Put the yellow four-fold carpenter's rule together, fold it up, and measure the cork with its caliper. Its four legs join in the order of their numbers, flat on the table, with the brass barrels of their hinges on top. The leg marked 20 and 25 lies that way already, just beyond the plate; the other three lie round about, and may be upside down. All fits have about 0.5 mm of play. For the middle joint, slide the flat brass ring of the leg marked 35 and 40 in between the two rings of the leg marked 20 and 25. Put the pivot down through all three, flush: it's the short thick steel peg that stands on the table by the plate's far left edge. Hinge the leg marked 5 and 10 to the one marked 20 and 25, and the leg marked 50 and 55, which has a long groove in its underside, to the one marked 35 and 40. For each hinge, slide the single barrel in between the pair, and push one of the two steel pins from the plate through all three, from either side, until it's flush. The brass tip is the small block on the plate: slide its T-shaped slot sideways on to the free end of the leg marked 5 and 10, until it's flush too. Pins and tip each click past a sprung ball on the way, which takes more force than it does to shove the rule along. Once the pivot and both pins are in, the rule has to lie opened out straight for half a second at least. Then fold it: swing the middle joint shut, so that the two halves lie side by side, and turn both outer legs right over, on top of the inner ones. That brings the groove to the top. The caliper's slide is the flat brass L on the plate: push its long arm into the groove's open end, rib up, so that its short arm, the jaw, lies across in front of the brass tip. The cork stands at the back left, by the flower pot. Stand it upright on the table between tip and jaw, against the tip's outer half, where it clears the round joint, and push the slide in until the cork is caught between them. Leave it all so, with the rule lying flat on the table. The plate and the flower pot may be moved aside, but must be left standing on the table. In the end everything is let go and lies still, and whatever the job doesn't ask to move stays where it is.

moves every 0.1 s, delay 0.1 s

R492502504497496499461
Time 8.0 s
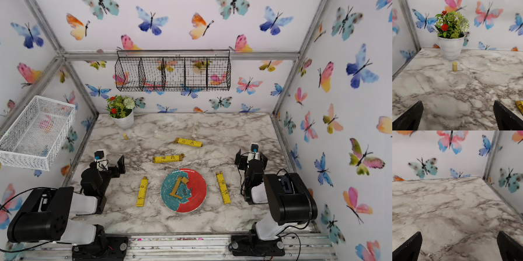C551 R565693381518524595598497482093 L403692372498523597600496503093

R483503507493492497461
R464506516487483494479
R446504524482475491500
R431507529479467489500
R425514527475462487500
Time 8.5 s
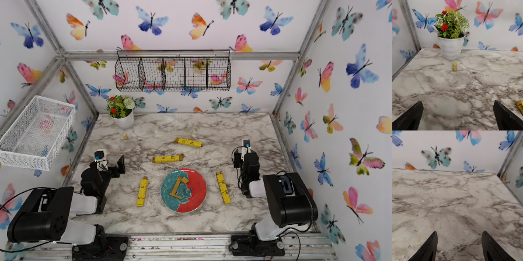C551 R552694389501536593599490503055 L403692372498523597600496503093

R423523523473458487500
R423532519471456486500
R422535515472454488500
R421532512475452490500
R421528510478450493500
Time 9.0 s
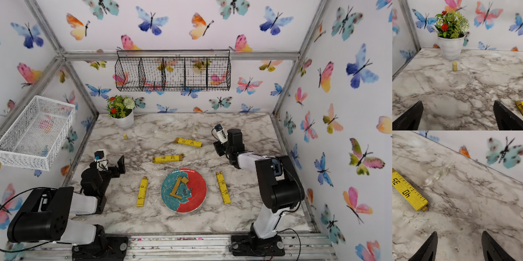C551 R523699404465562570582484555055 L403692372498523597600496503093

R421526508480449495500
R424523505481449497500
R427522501482450499500
R443519492484459501500
R459517484486467501500
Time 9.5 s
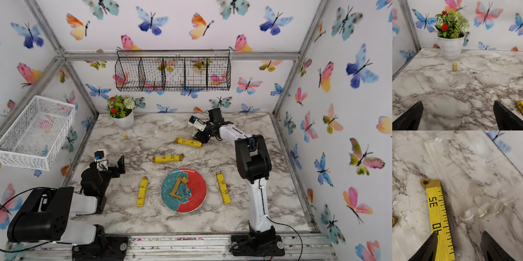C551 R495705418438572532538492592055 L403692372498523597600496503093

R479513475487479501500
R489507478490487501500
R495504480492492501500
R495501487495495502500
R495501491497496502500
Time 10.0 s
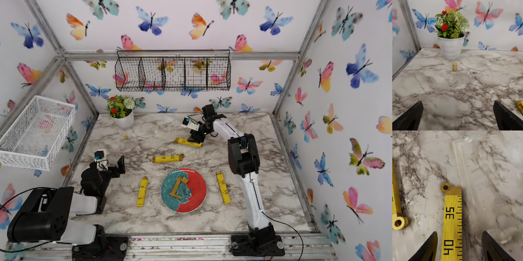C551 R491708414435574516524500597055 L403692372498523597600496503093

R495501492497497502500
R495501494497497502500
R496501496498498501500
R497501498
R499501498
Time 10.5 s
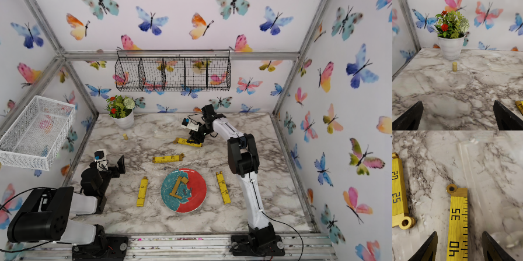C551 R489708412433573512521503598055 L403692372498523597600496503093

hold
hold
hold
R498506502504503501500
R496511503507505501500
R496509502507505501500
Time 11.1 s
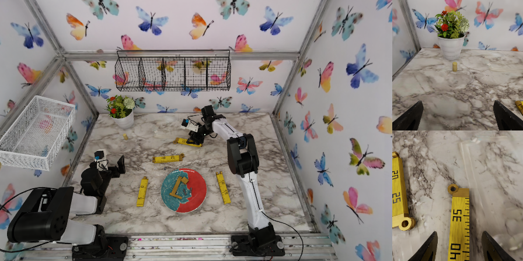C551 R489713410433574511521505598055 L403692372498523597600496503093

R496495508508505501500
R497483516510504502500
R500485514508504501500
R502490510506504500500
R503494508505504500500
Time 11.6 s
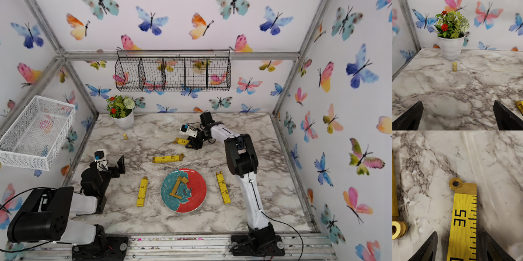C551 R487717410432572514521501598055 L403692372498523597600496503093

R503497507504504500500
R503497507504504500500
R503496507504504499500
R504496506503503499500
R504496505502503498500
